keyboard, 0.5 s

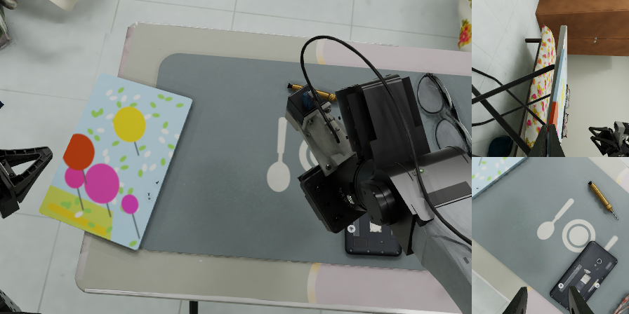R 105 728 251, -24 91 33, 81 1 58, 41. L -270 854 333, 77 20 61, 15 -98 14, 4. Camera 860, 0 93 36, 100 0 0

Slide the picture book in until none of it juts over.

L> d21 r1 w2 e5 x1
